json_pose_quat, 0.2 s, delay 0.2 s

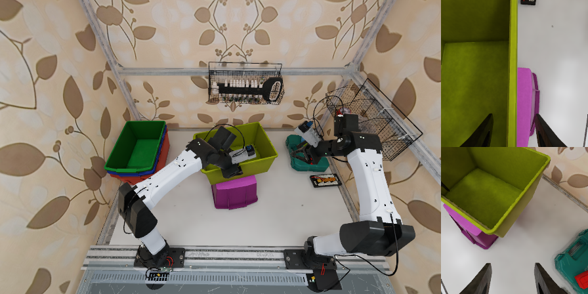R 320 -241 315, 46 57 -68, 77 -64 -2, 46. L 280 -14 250, 23 -56 -79, -96 -27 -8, 46. Camera -146 47 888, 65 2 -76, 1 -100 -1
{"right": {"position": [0.320, -0.241, 0.315], "rotation": [0.179, -0.833, -0.383, -0.358], "gripper": 0.046}, "left": {"position": [0.280, -0.014, 0.250], "rotation": [0.159, 0.748, -0.581, 0.278], "gripper": 0.046}}

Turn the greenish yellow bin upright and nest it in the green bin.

{"right": {"rotation": [0.180, -0.832, -0.383, -0.358], "gripper": 0.047}, "left": {"position": [0.279, -0.012, 0.254], "rotation": [0.162, 0.743, -0.583, 0.285], "gripper": 0.047}}
